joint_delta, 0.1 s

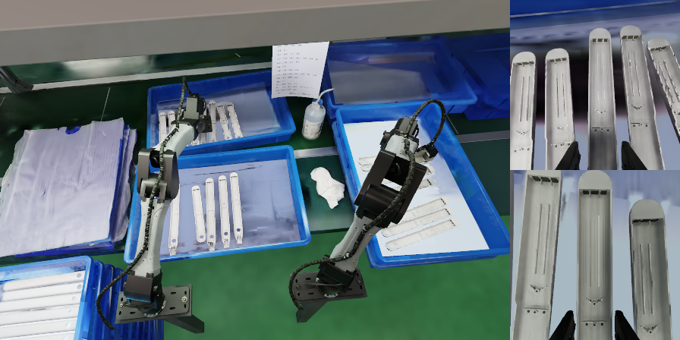R joints -36 108 76 -37 21 42, 303 -552 100, 5 -49 -87, -99 -12 1, 34. L joints -14 153 128 -20 -9 -10, 658 118 45, 71 -1 -70, -1 -100 0, 36. Camera -170 -40 939, 54 -4 -84, -10 -100 -2

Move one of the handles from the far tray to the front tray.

R500500500500500500501 L498515492523496501499
